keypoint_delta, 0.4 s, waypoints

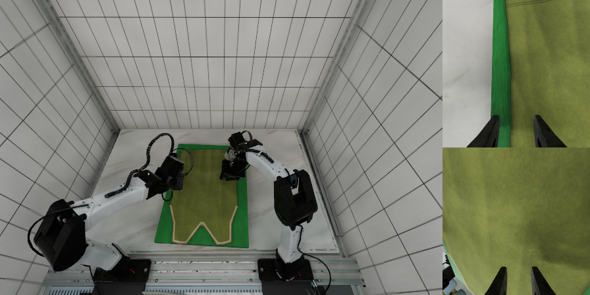R 12 766 448, -46 89 0, 88 46 5, 26. L -205 755 434, 1 82 58, 100 5 -8, 38. Camera 886, 0 78 63, 100 0 0

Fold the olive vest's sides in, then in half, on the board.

R505495492492492516482493512 L500507510494499500503504492
